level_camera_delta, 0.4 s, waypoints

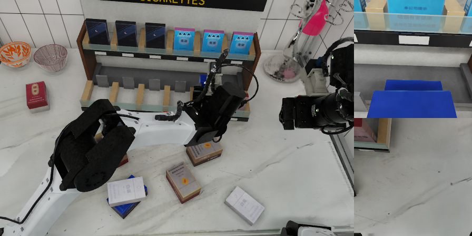R 314 521 399, -2 87 50, 100 0 4, 84. L 124 602 559, 5 30 95, 100 -4 -4, 49. Camera 742, 4 80 59, 100 -5 0

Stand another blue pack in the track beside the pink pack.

R499501501500500500501 L500520500497501504490
